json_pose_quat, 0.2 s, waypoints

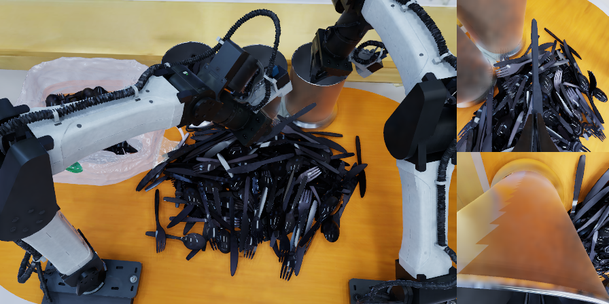R 444 -137 148, 2 27 -96, -100 -6 -4, 11. L 294 -29 153, 21 -58 -79, -79 -58 21, 4. Camera -67 0 729, 46 7 -88, 8 -100 -3
{"right": {"position": [0.444, -0.137, 0.148], "rotation": [0.105, -0.724, 0.676, 0.084], "gripper": 0.011}, "left": {"position": [0.294, -0.029, 0.153], "rotation": [0.230, 0.857, -0.400, 0.230], "gripper": 0.004}}

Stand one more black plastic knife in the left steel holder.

{"right": {"gripper": 0.007}, "left": {"position": [0.271, 0.002, 0.210], "rotation": [0.276, 0.917, -0.239, 0.159], "gripper": 0.000}}
